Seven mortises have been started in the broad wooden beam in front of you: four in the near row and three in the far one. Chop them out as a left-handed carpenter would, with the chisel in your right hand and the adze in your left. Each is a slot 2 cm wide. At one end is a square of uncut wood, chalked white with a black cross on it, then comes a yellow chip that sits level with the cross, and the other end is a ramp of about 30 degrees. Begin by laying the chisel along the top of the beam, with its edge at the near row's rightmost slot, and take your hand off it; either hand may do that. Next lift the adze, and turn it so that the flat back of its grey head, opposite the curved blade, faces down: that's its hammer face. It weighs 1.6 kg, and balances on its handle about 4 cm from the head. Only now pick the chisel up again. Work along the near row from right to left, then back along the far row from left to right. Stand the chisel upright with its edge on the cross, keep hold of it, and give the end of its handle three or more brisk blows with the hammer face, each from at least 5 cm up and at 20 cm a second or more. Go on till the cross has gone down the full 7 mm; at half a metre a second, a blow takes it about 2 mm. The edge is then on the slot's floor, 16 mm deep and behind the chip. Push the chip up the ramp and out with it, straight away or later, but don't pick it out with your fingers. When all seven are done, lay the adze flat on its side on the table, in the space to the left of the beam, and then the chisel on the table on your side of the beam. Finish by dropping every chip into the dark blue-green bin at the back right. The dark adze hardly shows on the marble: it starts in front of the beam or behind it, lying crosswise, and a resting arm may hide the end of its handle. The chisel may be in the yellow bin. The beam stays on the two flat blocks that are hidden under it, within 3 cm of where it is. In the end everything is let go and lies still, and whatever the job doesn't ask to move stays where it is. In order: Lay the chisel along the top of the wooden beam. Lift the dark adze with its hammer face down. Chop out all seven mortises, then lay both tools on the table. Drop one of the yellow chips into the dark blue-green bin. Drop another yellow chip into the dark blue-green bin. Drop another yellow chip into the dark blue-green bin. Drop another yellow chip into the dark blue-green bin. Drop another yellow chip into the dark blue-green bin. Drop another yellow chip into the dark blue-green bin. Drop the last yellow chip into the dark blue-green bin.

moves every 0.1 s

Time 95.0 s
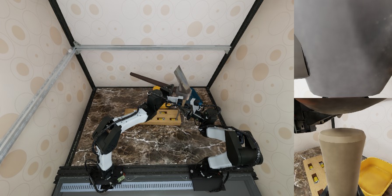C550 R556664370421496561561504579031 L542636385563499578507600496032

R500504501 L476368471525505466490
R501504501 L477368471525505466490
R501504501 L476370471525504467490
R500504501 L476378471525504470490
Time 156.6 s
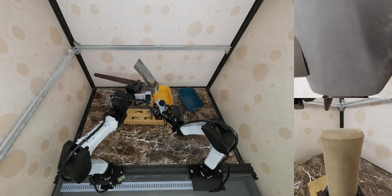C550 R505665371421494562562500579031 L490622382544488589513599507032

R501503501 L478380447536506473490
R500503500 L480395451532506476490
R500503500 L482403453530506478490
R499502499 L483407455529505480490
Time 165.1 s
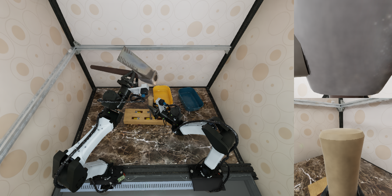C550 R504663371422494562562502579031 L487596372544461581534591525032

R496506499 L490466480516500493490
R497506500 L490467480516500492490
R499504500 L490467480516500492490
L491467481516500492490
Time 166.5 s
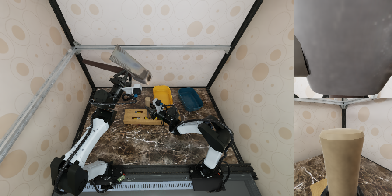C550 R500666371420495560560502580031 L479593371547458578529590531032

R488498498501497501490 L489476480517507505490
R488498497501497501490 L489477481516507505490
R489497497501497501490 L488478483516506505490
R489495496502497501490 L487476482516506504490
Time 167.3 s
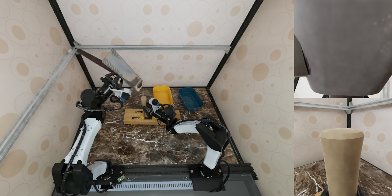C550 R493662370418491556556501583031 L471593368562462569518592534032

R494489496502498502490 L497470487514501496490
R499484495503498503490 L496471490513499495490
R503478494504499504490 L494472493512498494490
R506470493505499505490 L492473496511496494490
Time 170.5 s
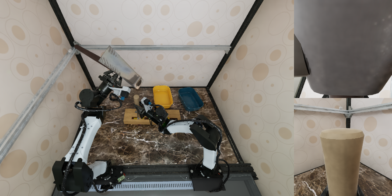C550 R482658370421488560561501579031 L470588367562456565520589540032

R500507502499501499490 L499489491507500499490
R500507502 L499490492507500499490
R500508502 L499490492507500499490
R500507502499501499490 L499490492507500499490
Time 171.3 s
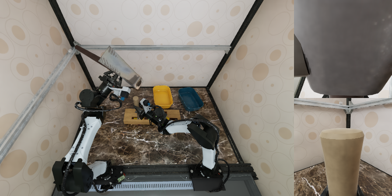C550 R481663370421491561561501579031 L470588367562457566521589540032

R500506502499501499490 L499488491508499500490
R500507502 L499487491508500500490
R500506502499501499490 L500487491508500500490
R500508502 L499487491508500500490
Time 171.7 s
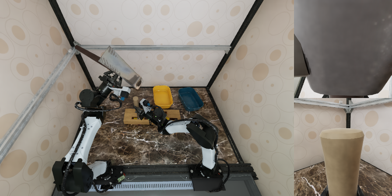C550 R481664370421491561561501579031 L470588367562457566521589540032

R500511502498501498490 L500487491508500500490
R500512502498501497490 L500487491508500500490
R500515502497501497490 L500488491508500500490
R500518502497501496490 L500488491508500500490
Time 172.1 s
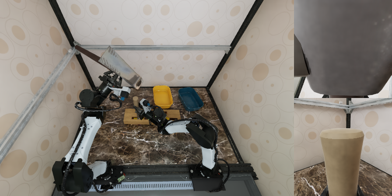C550 R480664370421490561561501579031 L470588367562457566521589540032

R500519502496501496490 L500488491508500500490
R500521502496501495490 L500487491508500500490
R499525503495501495490 L499488491508500500490
R499525502495501494490 L500488491508500500490
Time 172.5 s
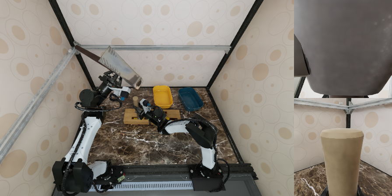C550 R480664371421490561561501579031 L470588367562457566521589540032

R499528503495501494490 L500488491508500500490
R500531502494501493490 L500487491508500500490
R500531502494501493490 L500488491508500500490
R500500500500500500490 L500488491508500500490
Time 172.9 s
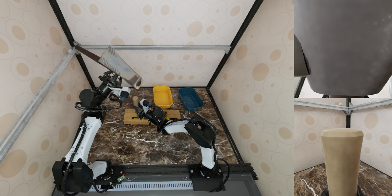C550 R480664371421489560561501579031 L470588367562457566521589540032

L500488491508500500490
L500488491508500500490
L500487491508500500490
L500520513498498503490
L502598550478494512490
L502596549478494511490
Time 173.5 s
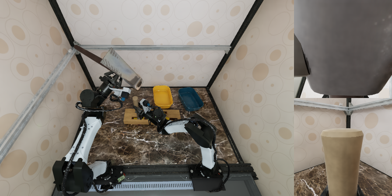C550 R480664371421488560561501579031 L471593369562460568516591539032

L503671566458494518490
L503643553462496513490
L501600530474497509490
L501579513481499508490
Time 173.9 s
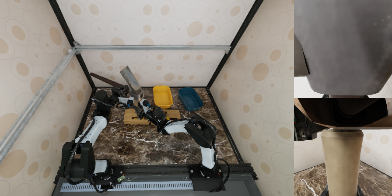C550 R480664371421489561561501579031 L470639385559503581505600492032

L502523498501502506490
L505512494508504510490
L506513494507504509490
L506513494506504508490
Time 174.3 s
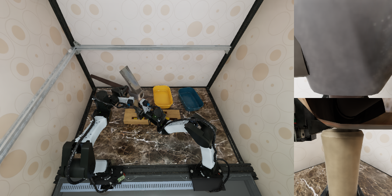C550 R480664371421489561561501579031 L470640386558503581505600492032

L505514495505504508490
L505514495505504507490
L505514495504504507490
L505515495503504506490
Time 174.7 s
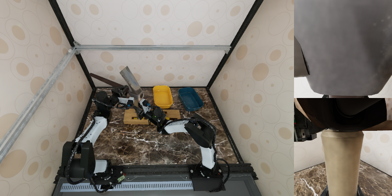C550 R480664371421489561561501579031 L470639385558501581503600497032

L505516497501504506490
L505517498498504505490
L505519498496504504490
L504520499495503503490
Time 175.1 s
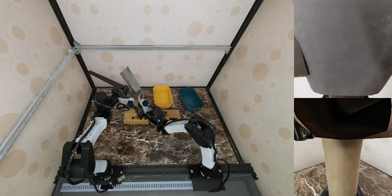C550 R480664371421489560560500580031 L470637385559497581501600503032

L504520499494503503490
L504520500493503502490
L504520500493503502490
L503481496503503498490
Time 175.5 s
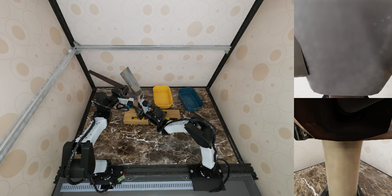C550 R479664371421489560560500580031 L470637385559497581500600504032

L501396474524504488490
L501397475524504488490
L500400475523503489490
L500400475525503488490
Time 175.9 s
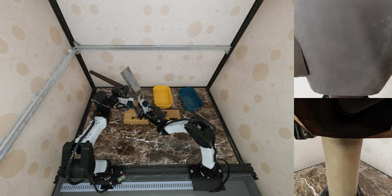C550 R479664370421489560560500580031 L470638385560500580500600500032

L499399475526502488490
L500399475527502488490
L500399475527502488490
L499400476527502488490
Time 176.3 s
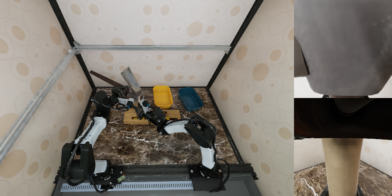C550 R480664371421489560561500580031 L471638384561501579499600499032

L496321439548505479490
L496323441548505479490
R499503500 L496337443547505480490
R499503500 L495373450541503485490
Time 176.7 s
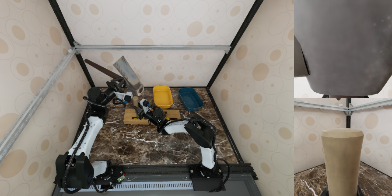C550 R480664371421488560561501579031 L472609375564479574508597521032

R499502500 L494384444539504484490
L491418464526502484490
L487440481516500483490
L484455492510497483490
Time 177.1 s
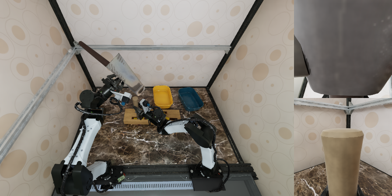C550 R480664371421489561561501579031 L474593364570463561511590542032

L483464499507496484490
L482466502505495483490
L481466502505494483490
L481466503506494484490
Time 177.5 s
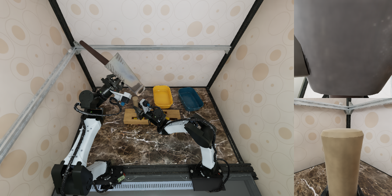C550 R480664371421489561561501579031 L475590362571461559514590542032

L481469504506493485490
L482476505505492486490
L484483507503492488490
L485489507502492490490
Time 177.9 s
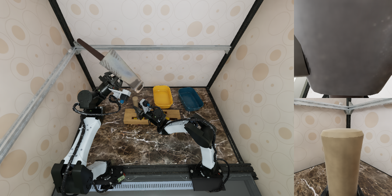C550 R480664371421489561561501579031 L473586362568456559519588543032

L487491506503493492490
L490491503504494494490
L493490498506495496490
L496490494507497499490
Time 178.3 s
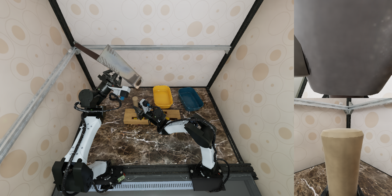C550 R480664371421489560561501579031 L471586366562454564522588542032

L498491491507499500490
L501492489507500502490
L503493489507501502490
L503493489507501502490
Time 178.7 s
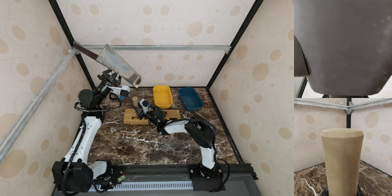C550 R480664371421489560561501580031 L470585366560453565523588542032

L503526512497499505490
L505604551476495514490
L505603550476496513490
L506674567456495519490
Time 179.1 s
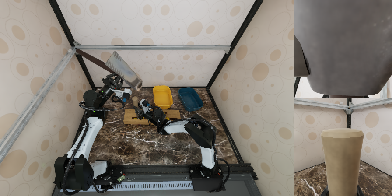C550 R480664371421489560561501580031 L470597372560462570514591538032

L505640550463498514490
L504631529467499515490
L505568506485503510490
R500498500 L508509492505506507490
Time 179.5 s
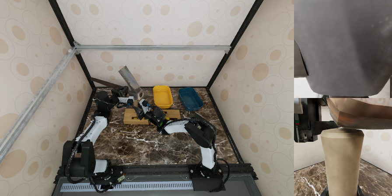C550 R479665371421491560561501580031 L469642387556505583508599489032

R501496499 L510503490510508511490
R501496499 L510504490509508510490
R501496500 L510505490508508509490
R501496500 L510506490507508509490
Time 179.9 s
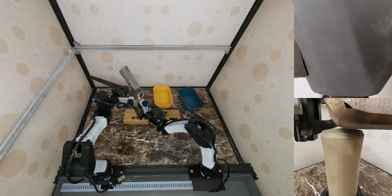C550 R479665371421491560561501580031 L469641387556504583505600492032

R501496499 L510506491507508508490
R501496499 L509507491506507507490
R501496500 L508508492504507506490
R502496500 L508510493501507505490
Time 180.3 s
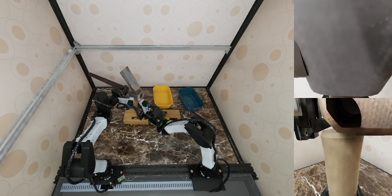C550 R479665370420491560560500580031 L469639386556500583501600500032

R502496500 L508512494498507503490
R502497500 L508514496496506502490
R501497500 L507514497496505501490
R501497501 L506514498496504501490
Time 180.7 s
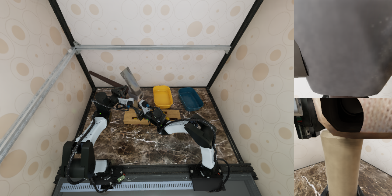C550 R479665370420491559560499580031 L469638385558498581500600502032

R501497502 L505514499495503501490
R501497502 L504514499495502501490
R501497502 L504514499495502501490
R501500502 L504513499495502501490
R500503503 L504513499495502501490
R500503503 L504513499495502501490
R500502503 L504513499495502501490
R500503503 L503513499495502501490
R500502503 L503513499495502501490
R500503503 L503513500495502501490
R500503503 L503513500495502501490
R500502503 L503513500495502501490
R500502503 L503513500495502501490
R500503503 L503513500495502501490
R500502503 L503475495504502497490
R500503503 L502395474525504488490
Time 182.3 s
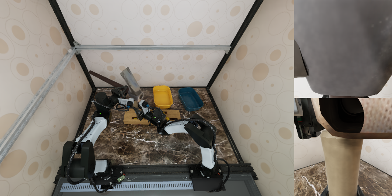C550 R479665370420490559560499580031 L470638385559498581500600502032

R500502503 L502396475524504488490
R500502503 L502399475524504489490
R500502503 L499399477525502488490
R500502503 L496399480526499488490
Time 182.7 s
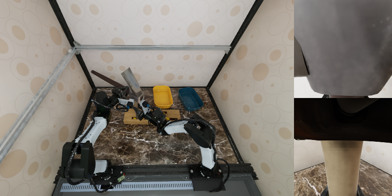C550 R479665370420489559560501580031 L471639383563500578499600500032

R500502503 L496398480526499488490
R500502502 L495398480526499487490
R499503502 L493323444546502479490
R499506502499500497490 L493327446546502479490
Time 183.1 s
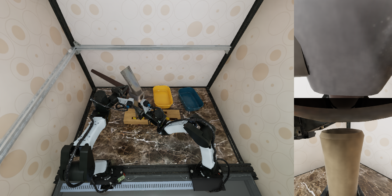C550 R480662370422484560561502579031 L472631381564496577503600502032

R497512500497499494490 L493340450545501481490
R496517499497499493490 L493373456540500485490
R496517498497499493490 L491380448538502483490
R496515497497499494490 L488411465527500484490
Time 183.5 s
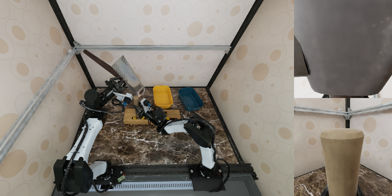C550 R480662371422484561561502579031 L474603370568472568508595530032

R496515498497499494490 L484429479519498483490
R497515498497499494490 L482442487515495484490
R498515499497499494490 L481449492512494484490
R499515499497499494490 L480451494510493484490
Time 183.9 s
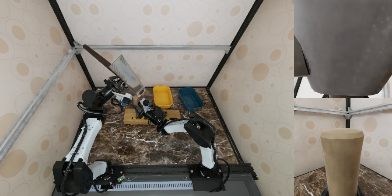C550 R480662371422484560561501579031 L475597366571467562511592537032

R499515499497500495490 L479451495510493483490
R499514499497500495490 L480453495510493484490
R500514500497500496490 L481460497510492485490
R500514500497500496490 L482470500508491487490
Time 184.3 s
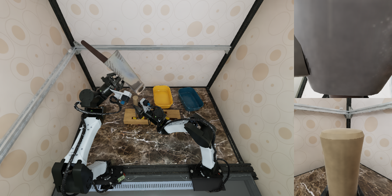C550 R480662371421485560561501580031 L475589363570460559516590541032

R500514500497500496490 L483480504506491488490
R500513500497500496490 L484487507504492490490
R500513500497500497490 L486490506504492492490
R500513500498500497490 L489491504505493494490
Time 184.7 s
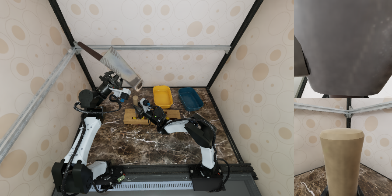C550 R480662371421486560560501580031 L472587364565456562521589540032

R500513500498500497490 L492492502506494497490
R500513500498500497490 L495493499506496498490
R500513501498500497490 L498494496506498500490
R500513501498500497490 L500493492507500501490
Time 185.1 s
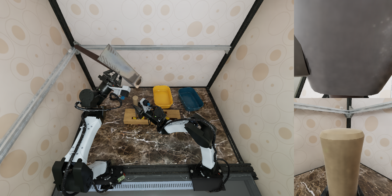C550 R479662371421486560560501580031 L470587367560455566522589540032

R500513500498500497490 L502493490507501502490
R500513500498500497490 L502493490507501502490
R500513500498500497490 L502493490507501502490
R500513501497501498490 L503526512498499505490
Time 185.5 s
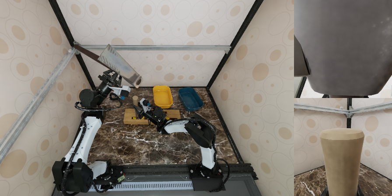C550 R479662371421486560560500580031 L470587367560455566521589541032

R500513500497501498490 L505603549477496513490
R500513501497501498490 L505601548477497513490
R501513501497501497490 L505666561458496519490
R501513501497501497490 L504629542466498514490
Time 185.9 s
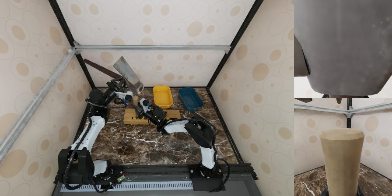C550 R479662371421486560560500580031 L470622382559485579507599513032

R501513501497501498490 L504615520472500514490
R501513501497501498490 L505552501491503509490
R500513501498500498490 L508520493505506512490
R501513501498500498490 L508520493505506512490
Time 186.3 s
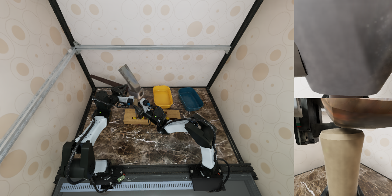C550 R479662371421486560560501580031 L470637386557500582507600495033

R500513500498500498490 L507522493503506511490
R500513500498500498490 L507522493502506510490
R500513500498500498490 L507523493502506510490
R500513500498500498490 L507523494501506509490
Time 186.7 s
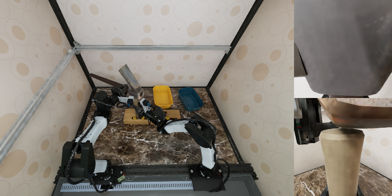C550 R479662371421486560560500580031 L470637386557498582506600498033

R500513500498500498490 L507523495499505509490
R500513500497500498490 L507525496497505508490
R500513500497500498490 L506526497495505507490
R500513500497500498490 L506526498494504506490
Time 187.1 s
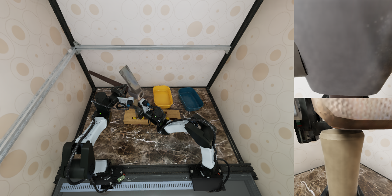C550 R479662370421486559560499580031 L469635385558495581502600505033

R500513501497500498490 L506527499492504505490
R501513501496500499490 L506528500491503504490
R501512501496500499490 L506528500491503503490
R501513501496500499490 L506528501491503503490
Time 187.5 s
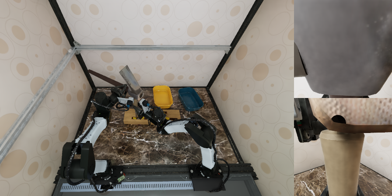C550 R479662370421486559560499580031 L469635384559494581501600506033

R501513501496501499490 L505490497500503499490
R501512501496501499490 L504406475521505490490
R501512501496501499490 L502329437541510481490
R501513502496501499490 L502332438541509482490
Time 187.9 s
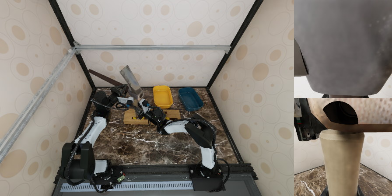C550 R479662370421486559560498580031 L470634384560496580501600504032

R501513502496501499490 L500335438542508482490
R501512502496501499490 L497342439543505482490
R501512502496501499490 L496354444540504482490
R501513502496501499490 L494364449537503482490
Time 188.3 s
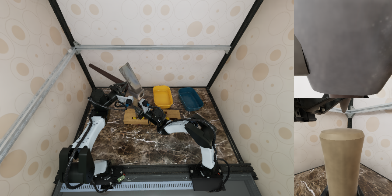C550 R479662370421486559560498580031 L472626381565491576502600509032

R501513502496501499490 L493369453536501481490
R501513502496501499490 L493372454536501482490
R501512502496501499490 L493379455535501484490
R501513502496501499490 L494394460533502486490
